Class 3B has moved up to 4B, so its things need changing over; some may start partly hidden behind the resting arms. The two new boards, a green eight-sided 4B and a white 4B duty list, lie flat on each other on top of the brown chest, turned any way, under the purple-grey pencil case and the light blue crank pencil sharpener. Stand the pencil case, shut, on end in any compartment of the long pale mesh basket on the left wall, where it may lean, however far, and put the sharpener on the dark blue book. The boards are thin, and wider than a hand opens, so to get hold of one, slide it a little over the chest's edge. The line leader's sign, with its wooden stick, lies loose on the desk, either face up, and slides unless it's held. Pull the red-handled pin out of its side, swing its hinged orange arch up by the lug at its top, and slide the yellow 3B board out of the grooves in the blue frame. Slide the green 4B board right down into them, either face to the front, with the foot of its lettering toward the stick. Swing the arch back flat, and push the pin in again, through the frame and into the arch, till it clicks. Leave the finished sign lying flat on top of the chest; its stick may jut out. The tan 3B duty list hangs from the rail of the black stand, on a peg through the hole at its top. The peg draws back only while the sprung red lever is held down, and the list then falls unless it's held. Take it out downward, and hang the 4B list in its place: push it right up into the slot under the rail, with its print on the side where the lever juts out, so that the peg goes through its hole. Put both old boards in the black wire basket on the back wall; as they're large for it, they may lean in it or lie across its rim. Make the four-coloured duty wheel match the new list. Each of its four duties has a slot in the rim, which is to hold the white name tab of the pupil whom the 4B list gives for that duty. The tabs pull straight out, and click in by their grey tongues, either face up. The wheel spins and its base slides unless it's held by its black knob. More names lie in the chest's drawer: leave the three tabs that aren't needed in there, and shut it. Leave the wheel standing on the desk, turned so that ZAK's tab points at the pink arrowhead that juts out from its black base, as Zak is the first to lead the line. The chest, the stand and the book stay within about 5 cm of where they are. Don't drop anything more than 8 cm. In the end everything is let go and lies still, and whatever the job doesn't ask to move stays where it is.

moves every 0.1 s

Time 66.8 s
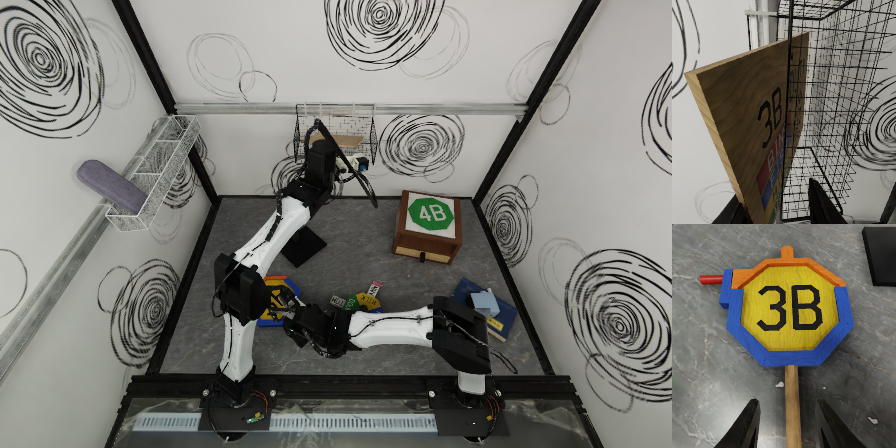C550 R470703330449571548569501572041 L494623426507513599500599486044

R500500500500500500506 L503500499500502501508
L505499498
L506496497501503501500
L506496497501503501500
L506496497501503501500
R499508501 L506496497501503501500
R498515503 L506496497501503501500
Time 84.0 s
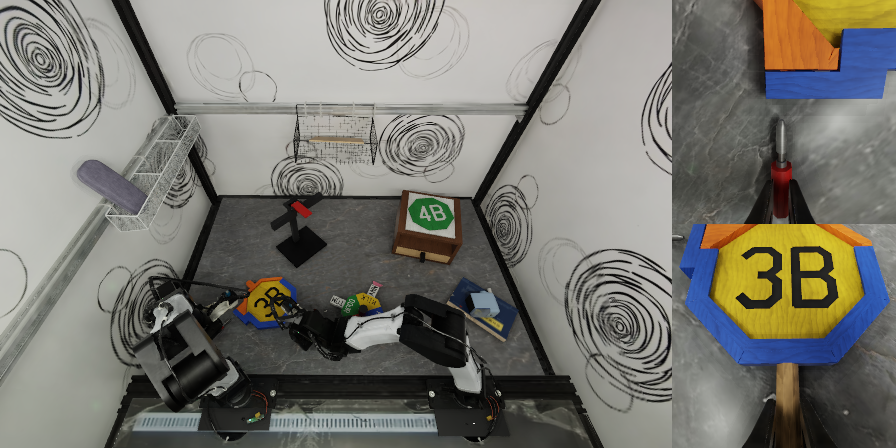C550 R469721332444570544562501578016 L410720327512598517577501437013

R515519493496499491490 L499500492496501501500
R515519493496499491490 L499500492496501501500
R515519493497499491490 L499500492496501501500
R514519493497499491490 L499500492496501501500
R515519493496499491490 L499500492496500501500
R515519493496499491490 L499500493497500501500
R514519493497499491490 L499500493496500501500
R514519493497499491490 L499500493496500501500
R514519493496499491490 L499500493496500501500
R515519493496499491490 L499500493497500501500
R515519493496499491490 L499500493497500501500
R515519493497499491490 L499500493497500501500
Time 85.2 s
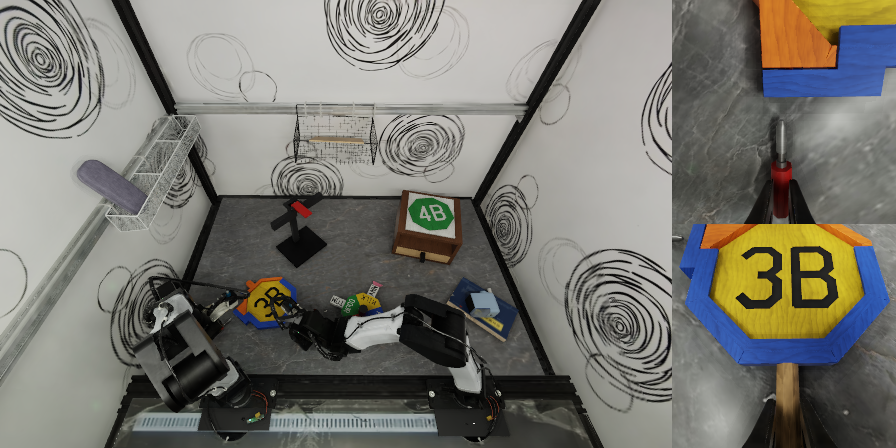C550 R469721332444570544562501578016 L410720326512598516577501436013

R514519493497499491490 L499500494497500501500
R515519493496499491490 L499500494497500501500
R515519493496499491490 L499500494
R514519493497499491490 L499500494
R514519493497499491490 L499500494
R514519493496499491490 L499500495
R515519493496499491490 L499500495
R514519493497499491490 L499500497
R514519493497499491490 L500500498
R515519493496499491490
R515519494496499491490
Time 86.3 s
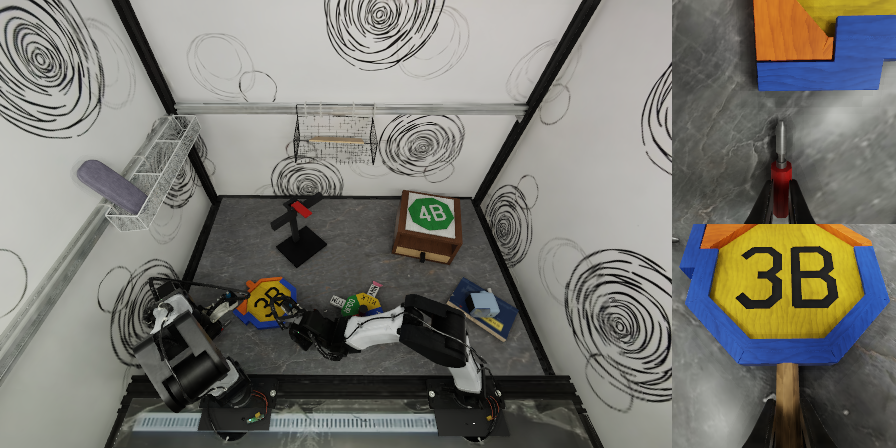C550 R469721332444570544562501578016 L410720325511598515577501436013

R512516494497499493490 L500500498499500500532
R510512495498499494490 L500500499499500500532
R507509496498500496490 L500499501501500500518
R505506498499500497490 L500499503
R502503499499500498490 L500484503502500499500
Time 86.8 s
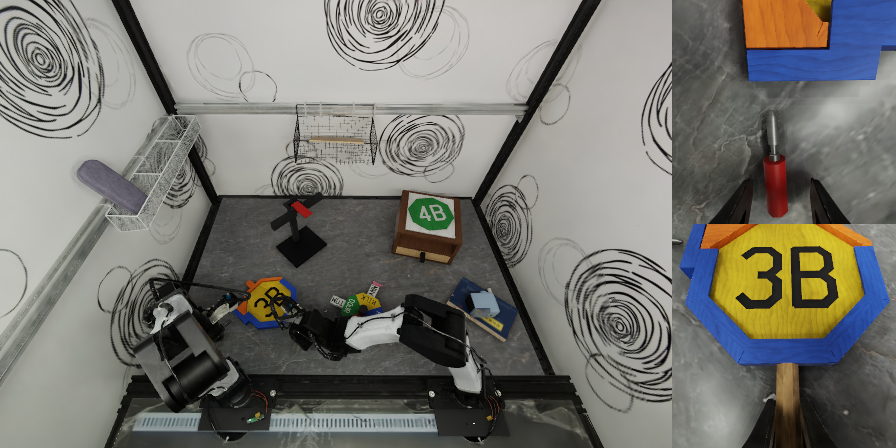C550 R469721332444570544562501578016 L410720323511599511577499436044

R500499500500500500490 L501470503
L504465516498483496500
L507468529494466494500
L514480538489455491500
L519489540487449489500
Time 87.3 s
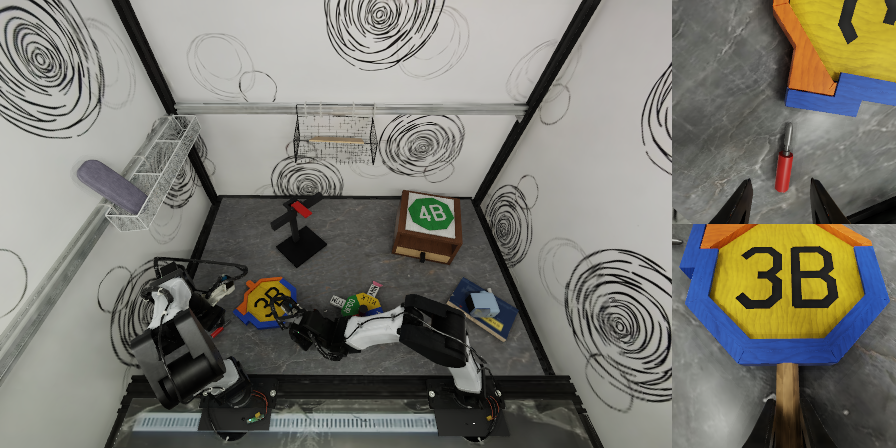C550 R469721332444570544562501578016 L412710331513599507590491456044

L519490542487446491500
L519489544488446494500
L520487546489447496500
L521488546489447497500
L521492544489448498500
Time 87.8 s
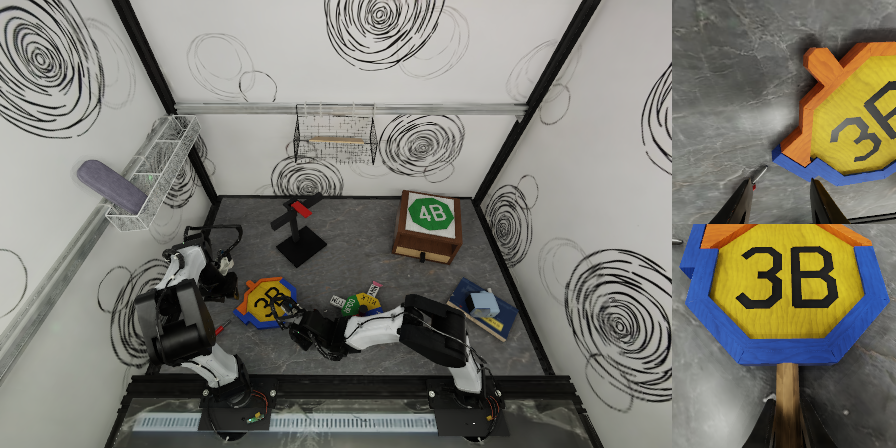C550 R469721332444570544562501578016 L420707348516599499598485513044

L521495542488448499500
L519502539487449500500
L518507537486451500500
L514517533485456501500
L512524530484462501500
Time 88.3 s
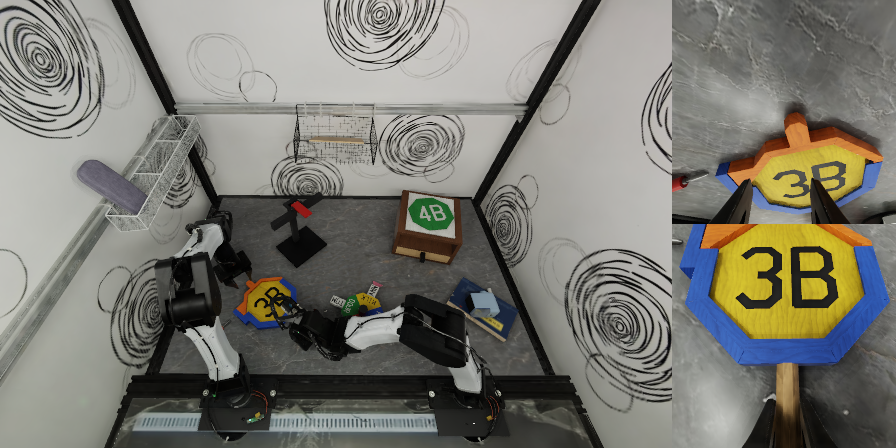C550 R469721332444570544562501578016 L426710362516598489577494563044

L508527521488473500500
L506526513493482500500
L505522507498489500500
L504520508501493500500
L505517507501496499500
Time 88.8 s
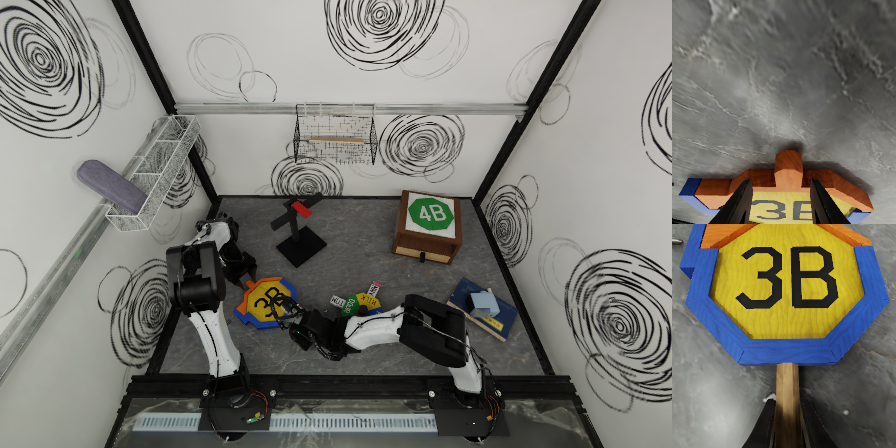C550 R469721332444570544562501578016 L427718364517597484564501576044

L504513506501497499500
L504508507
L505506506
L505506505
L505506505
L505506504
L505506504
L505506504
L505506504
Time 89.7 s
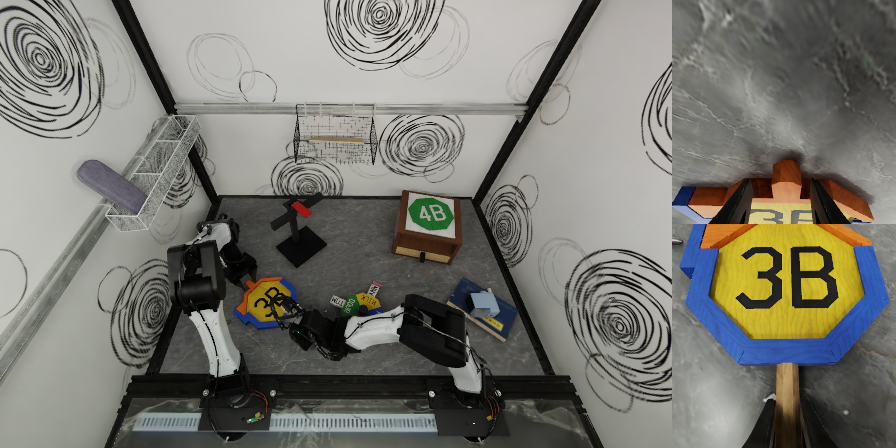C550 R469721332444570544562501578016 L427719365517597484564501577044

L505506504
L505505503
L505505503
L505505502
L505505502
L504505502
L504504502
L504504503
L504504503
L504504502
L504504503
L504504503
L504504503
L504504503
L504504503
L504503503
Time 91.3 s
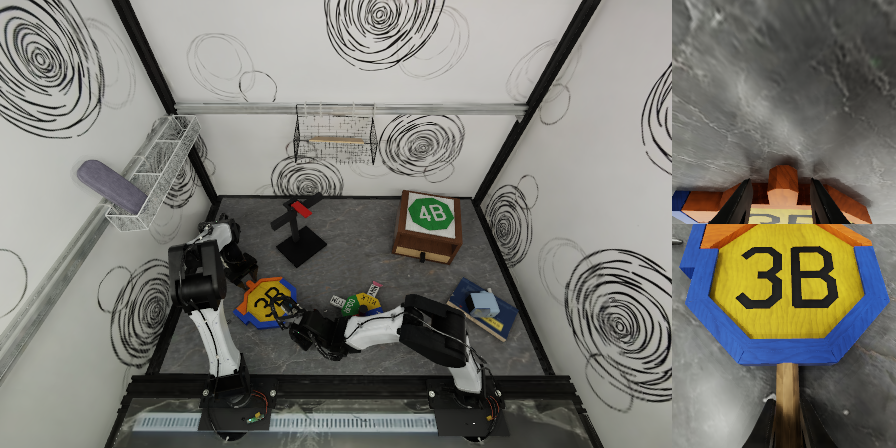C550 R469721332444570544562501578016 L427720365518597484563501578044

L503501502
L502500502
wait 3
L498500503
L497500505
L495499507
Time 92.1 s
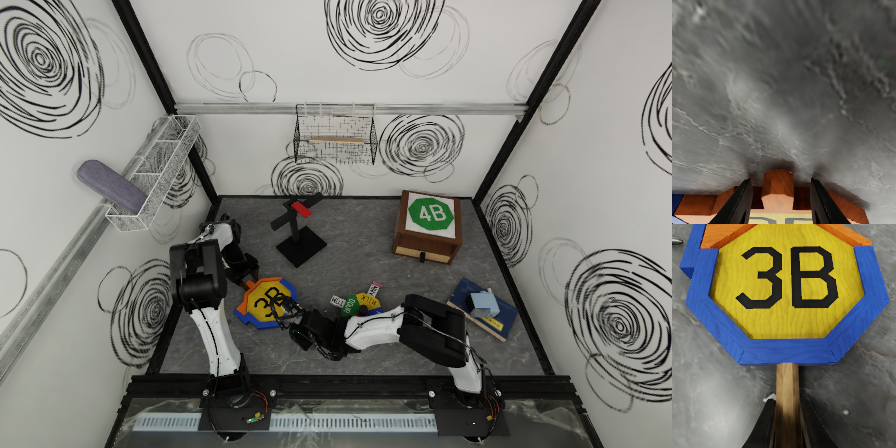C550 R469721332444570544562501578016 L428721366519597484563501578044

L493498509
L494496507
L496496503
L497497500
L497497500
L497497500
L497497500
L497497500
L497497500
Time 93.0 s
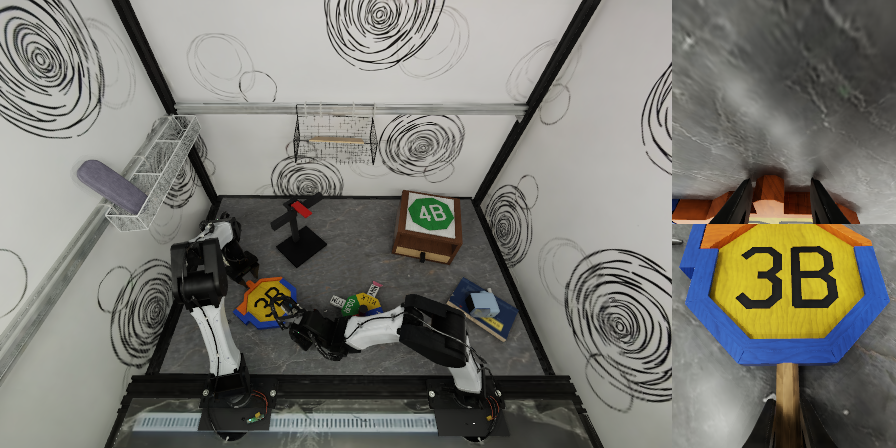C550 R469721332444570544562501578016 L427721368518597485563500578044

L497497500
L497498499
L498499499
hold
hold
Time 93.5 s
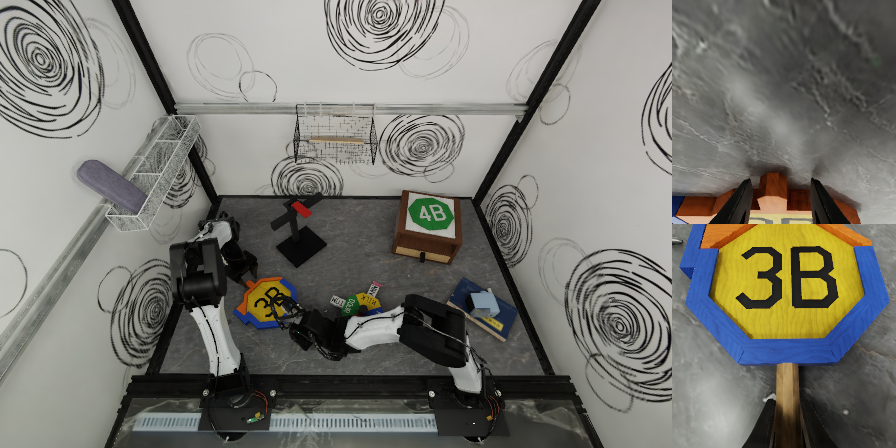C550 R469721332444570544562501578016 L427720368519597485563500578044

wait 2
L500501497500500500495
L499501494500500500495
L499501494500500500495
L500501494500500500495
L500500497501500501495
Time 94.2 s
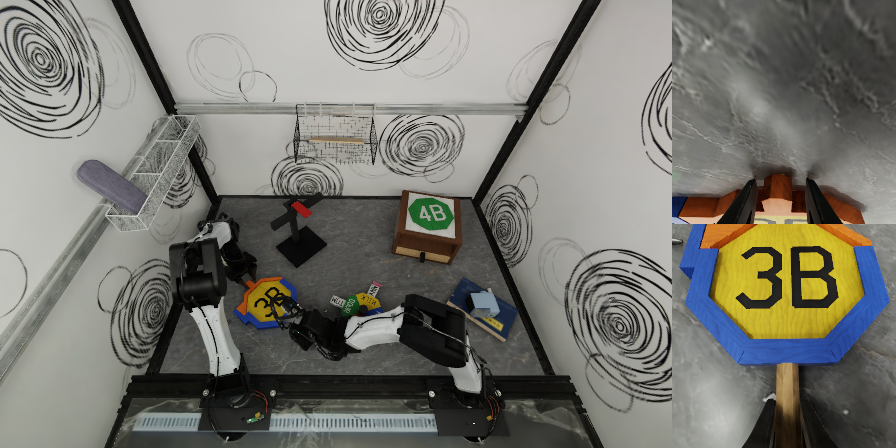C550 R469721332444570544562501578016 L426721367519597484563501578037

L501500497501500501495
L502489497503500503495
L503478496505500505495
L506469494507500507495
L508463492508500508495
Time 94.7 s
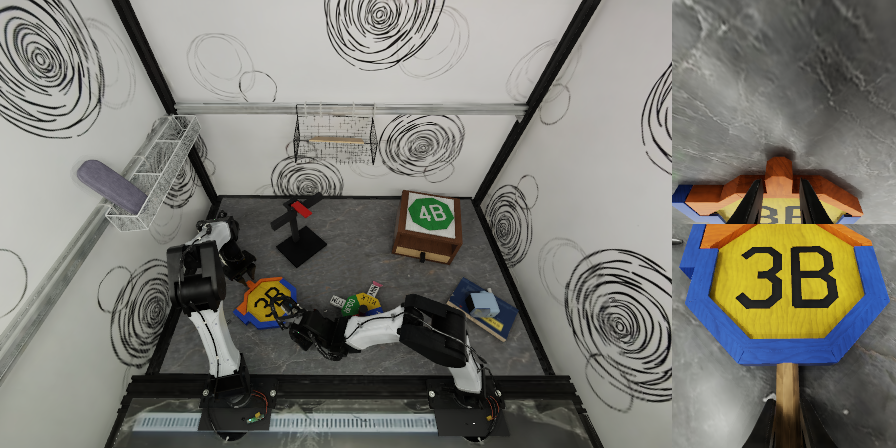C550 R469721332444570544562501578016 L427716366517598488563499577028

L512465488507499509495
L514470484505498509495
L516476481504497510495
L517478480505497510495
L517483480505496509495
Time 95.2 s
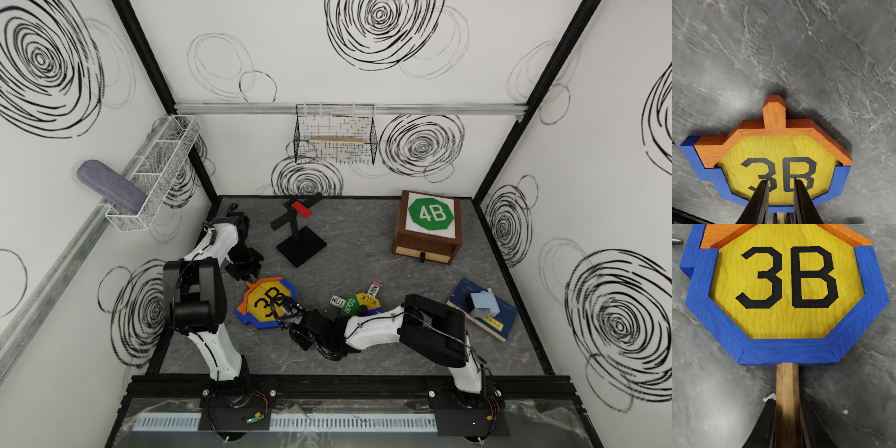C550 R469721332444570544562501578016 L435705361508600495565499576020

L514487482505496509495
L511491485505495508495
L505494491504496506495
L503496494504496506495
L503496495505497505495
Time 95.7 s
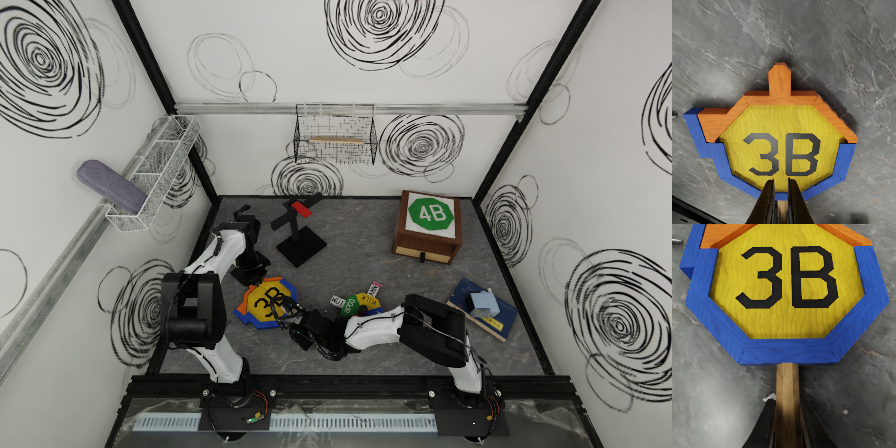C550 R469721332444570544562501578016 L439703356503600497563501577011

L505497494505498505495
L505496495506499505495
L504496497506499505495
L504497496506498505500
L503497497506498504500
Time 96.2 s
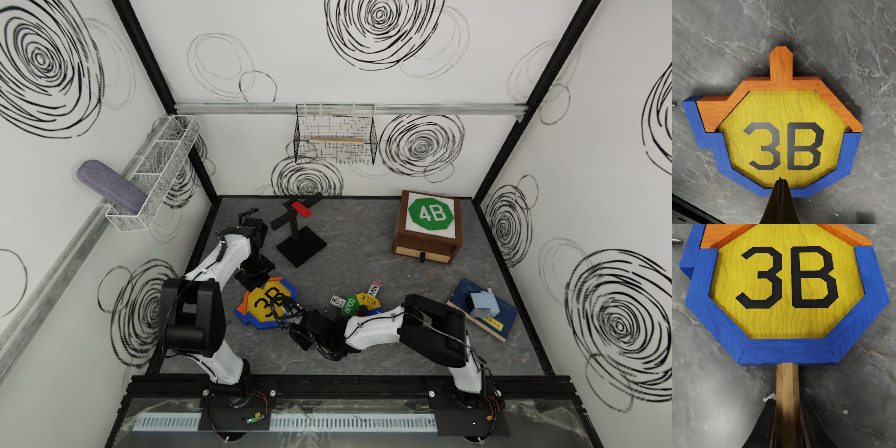C550 R469721332444570544562501578016 L442703353500600498564501577000

L501497499505498504500
L499497501505498503500
L498498502504498503500
L498498502504499503500
L498498502504499503500
L498498502504499503500
L498498502504499502500
L498498502504499502500
L498498502504499502500
L498498502504499502500
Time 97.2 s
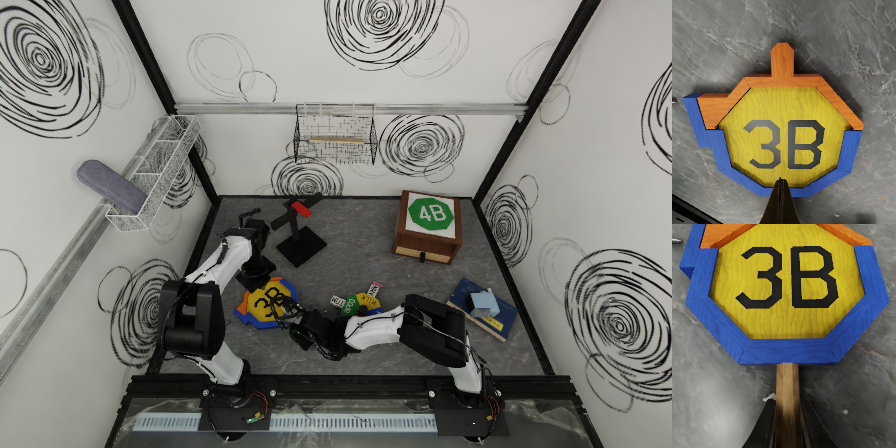C550 R469721332444570544562501578016 L443703353499600499563501577000

L498498501504499502500
L499498501504499502500
L499498501503499502500
L500498501
hold
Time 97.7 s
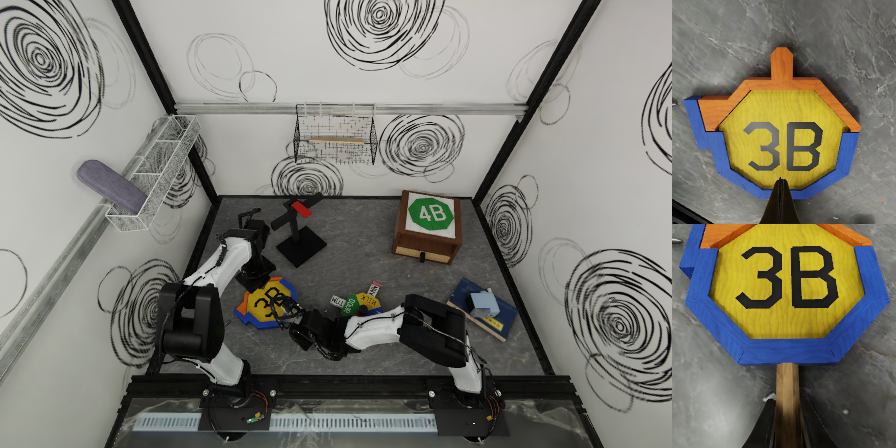C550 R469721332444570544562501578016 L443702353498600502563500578000

hold
hold
hold
hold
hold
hold
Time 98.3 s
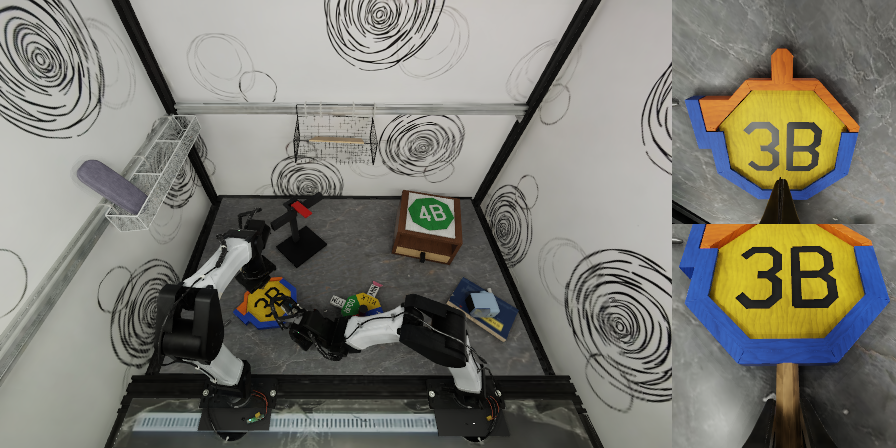C550 R469721332444570544562501578016 L442702353497600503563500578000

hold
hold
L490505509496502495540
L479510518493504490540
L476512522491505488529
L476516523490504487506
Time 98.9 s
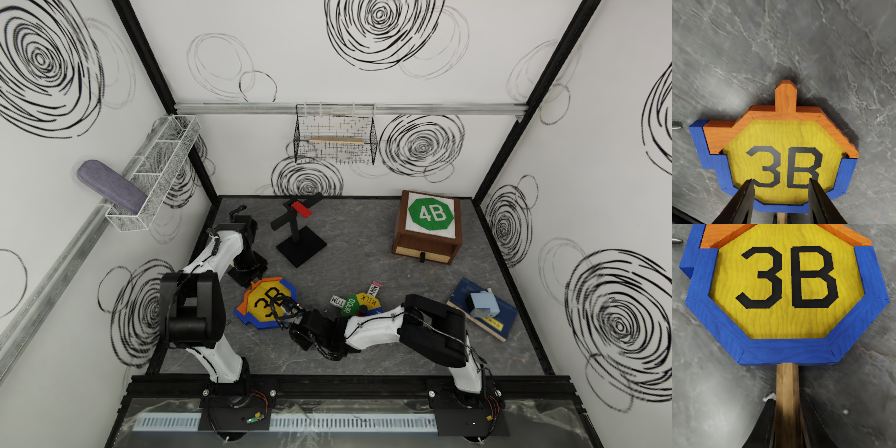C550 R469721332444570544562501578016 L435705359502600498561501579043

L480518520490504486500
L482518518490503486500
L485521514492502487500
L490520508493502489500
L496518506494503490500
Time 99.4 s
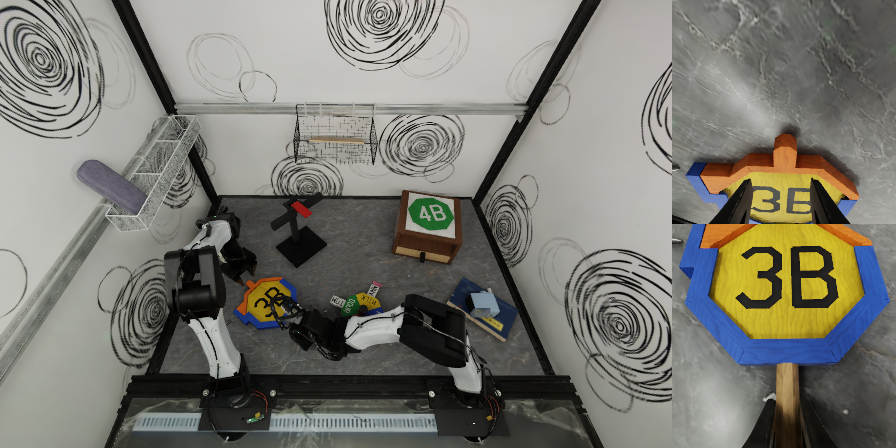C550 R469721332444570544562501578016 L427712365512599488561502579044

L498513505496503491500
L500512503497502493500
L502512501498501494500
L503513501498501495500
L503513501498501495500
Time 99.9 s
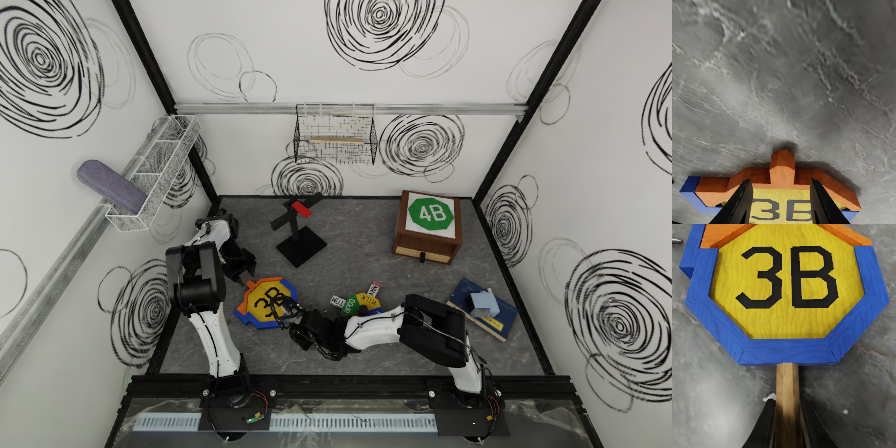C550 R469721332444570544562501578016 L426715367515598487562501578044

L503515499498501496500
L503516498498501496500
L503517498498501496500
L503514499498501496500
L503512499498501496500
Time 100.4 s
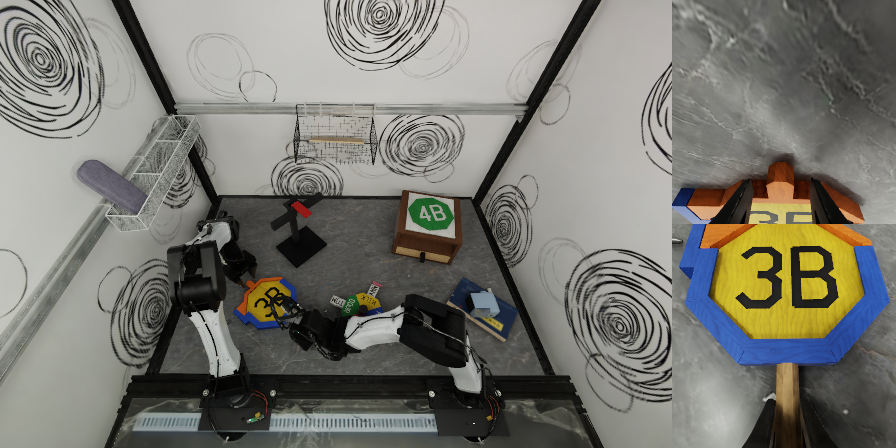C550 R469721332444570544562501578016 L426718367515598487563501578044

L503510498497501496500
L503509497497501496500
L503509497497501495500
L503508497497501495500
L503508497497500496500
L503508497497500496500
L503508497497500496500
L503508497497500496500
L503508497497500496500
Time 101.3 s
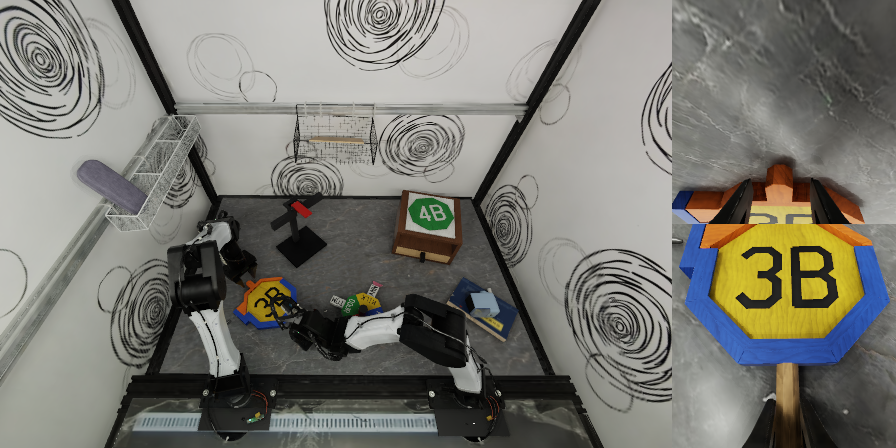C550 R469721332444570544562501578016 L426719367515598487563501578044

L503508497497500496500
L502507497497500496500
L501504498498500497500
hold
hold
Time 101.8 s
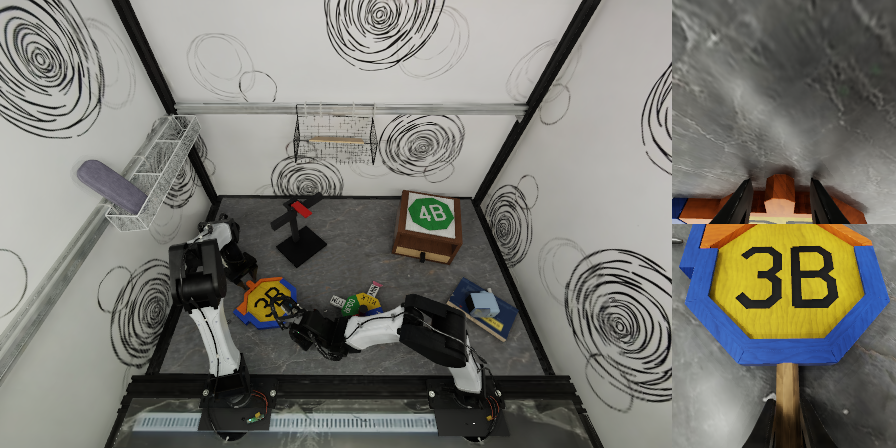C550 R469721332444570544562501578016 L426721366518597485563501578044

hold
hold
hold
hold
hold
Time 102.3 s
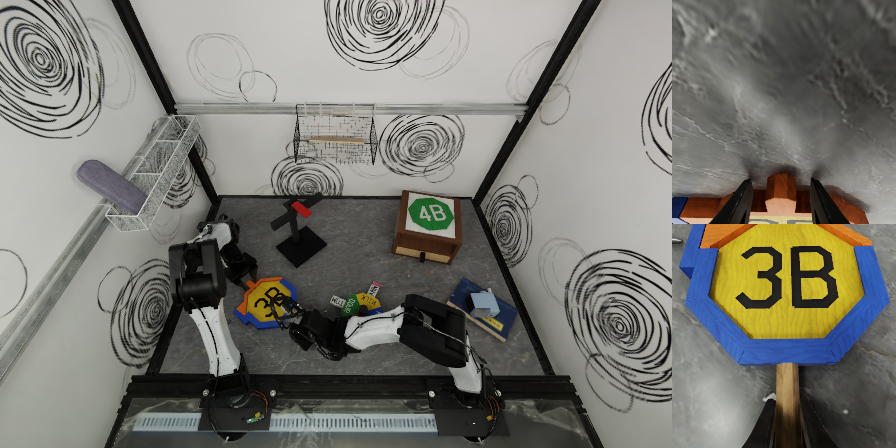C550 R469721332444570544562501578016 L427721366519597484563501578044

L500498501
L500498502
hold
hold
hold
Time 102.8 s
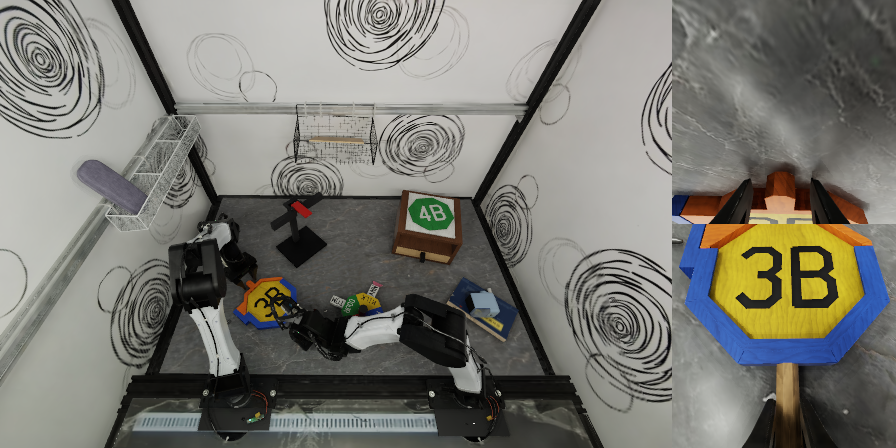C550 R469721332444570544562501578016 L426720366519597484563501578044

hold
L500500501501500500495
L500500500501500500495
L500500500501500500495
L500500500501500500495
L500500500501500500495
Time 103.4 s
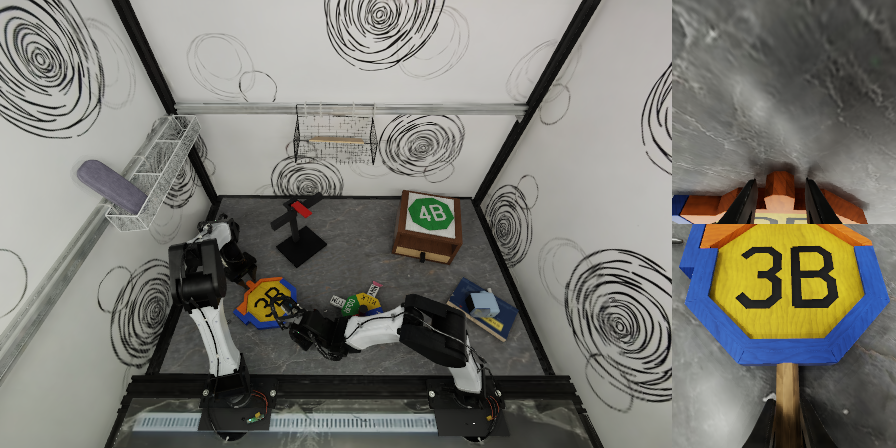C550 R469721332444570544562501578016 L427720366519597484563500578036

L500500500501500500495
L500500500500500500495
L500501500500500500495
L500501500500500500495
L500501500500500501495
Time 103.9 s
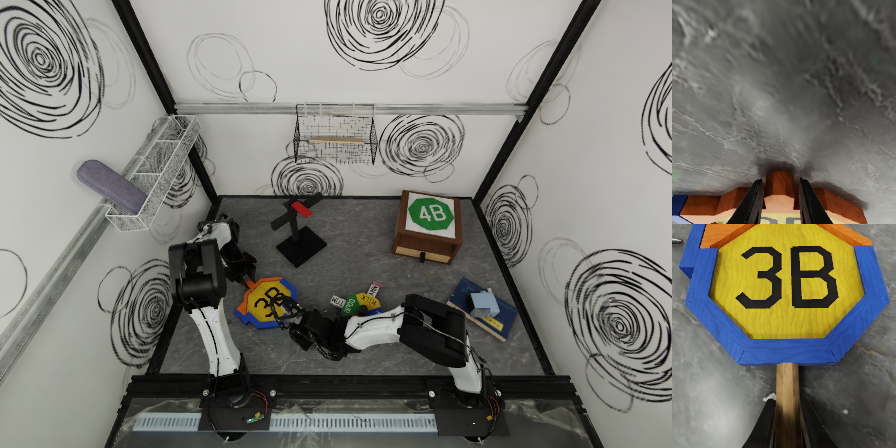C550 R469721332444570544562501578016 L427720366519597484563500578028

L500500500500500501495
L499500500500500501495
L499501500500500500495
L500500500500500500495
L500501500500500501495
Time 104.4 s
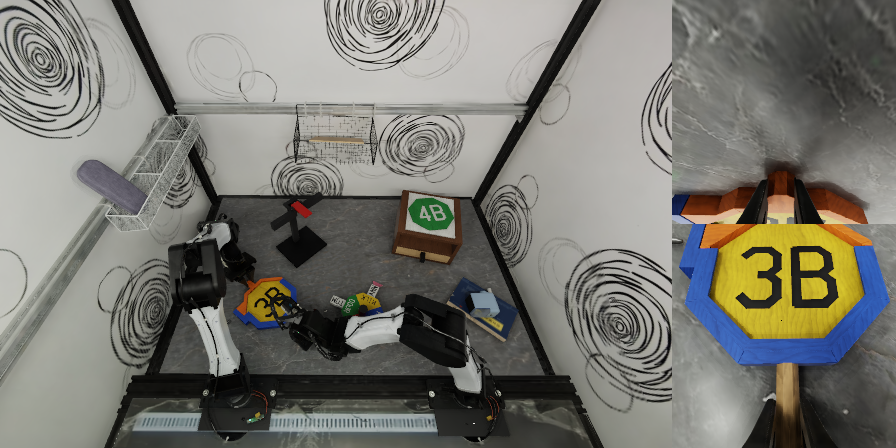C550 R469721332444570544562501578016 L426720366519597484563501578020

L500501501501500501495
L500501501501501501495
L500501501501501501495
L500501501501501501508
hold
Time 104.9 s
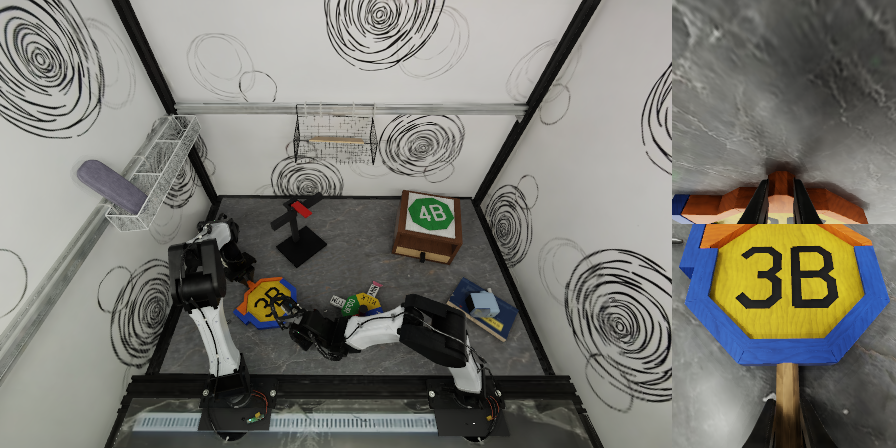C550 R469721332444570544562501578016 L426720366519597484563501578020

hold
hold
L502490499502500503500
L503480497504500504500
L506471495506500506500
L509463492506500507500
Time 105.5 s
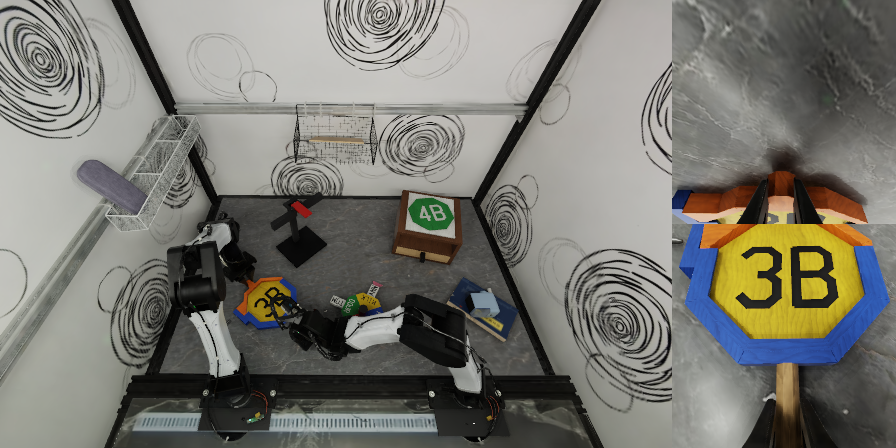C550 R469721332444570544562501578016 L427717366515598488563500578020

L514461488506500508500
L517463485505499507500
L520468482504498506500
L523471479504497505500
L525477478503497504500
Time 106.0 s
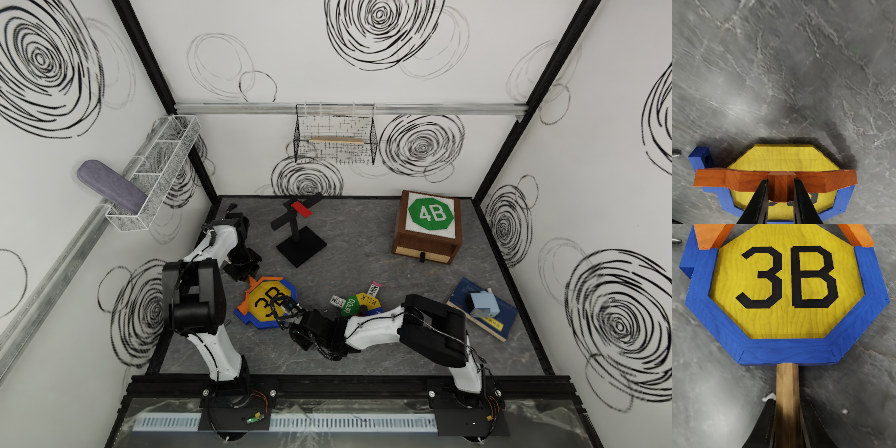C550 R469721332444570544563501578016 L432706362502600498563500578020

L525482478502498503500
L523487480501498502500
L517492484
L516495485
L515496486499499499500
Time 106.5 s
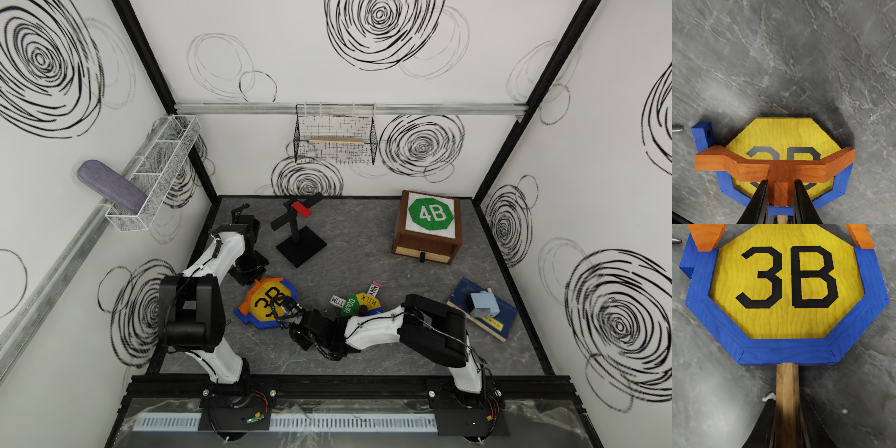C550 R470721332444570544563501578016 L437703358497600502562500578020

L515497486
L516498485499500499500
L516498485
L517499485498500498500
L516499485498500498500
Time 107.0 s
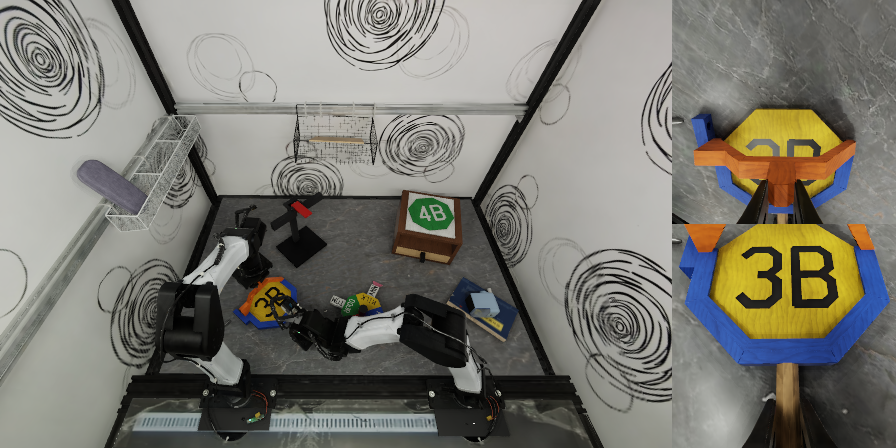C550 R470721332444570544563501578016 L439702356493600505563500578020

L514500487497500497500
L511500489497500497500
L510500490497500496500
L509500491497500496500
L509501491497500496500
L509501491497500496500
L509501491497500496500
L509500491497500496500
L509500491497500496500
L508500492497500496500
L508501492497500496500
L508501492497500497500
L507501492497500497500
L507501492497500497500
L507501492497500497500
L507501492497500497500
L507501492497500497500
L507501493497500497500
L507501493497500497500
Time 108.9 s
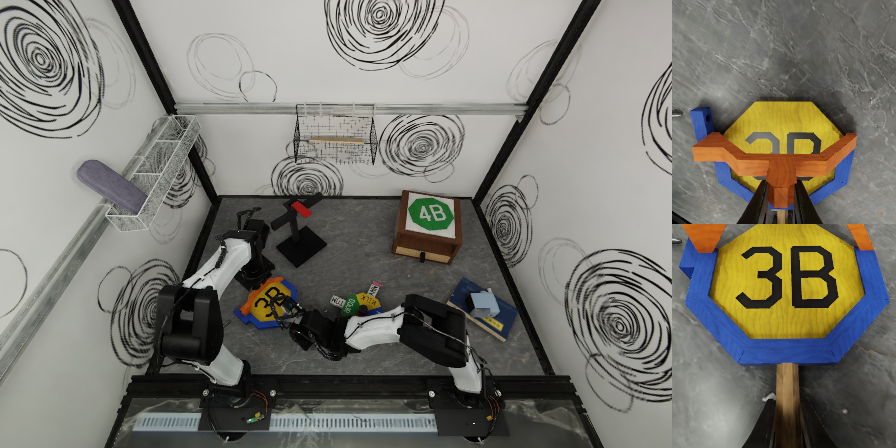C550 R470721332444570544563501578016 L441702355493600506563500578020

L506501493497500497500
L506501493497500497500
L506501493497500497500
L505501494497500497500
L505501494497500497500
L505501494497500497500
L505501494497500497525
L505501494497500497525
L501500497498500499515
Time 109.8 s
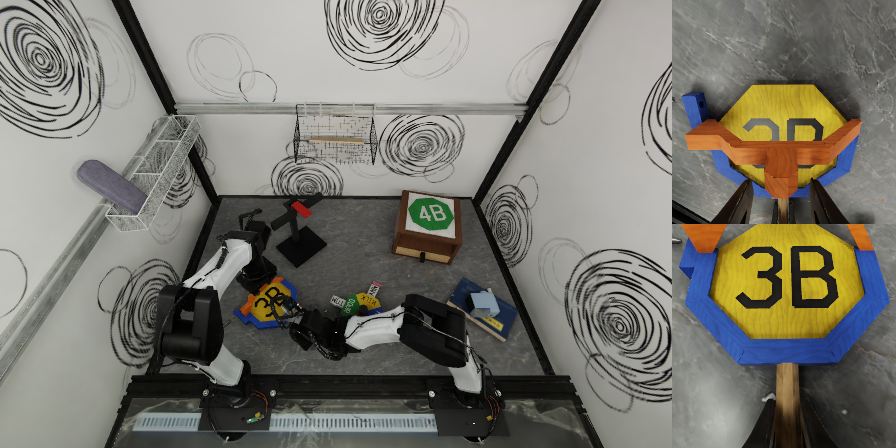C550 R470721332444570544562501578016 L444702352499600502563499577044

L497498502
L495498504501499503500
L494498505502499503500
L494498506502499503500
L494498506503499503500
L494480506503499503500
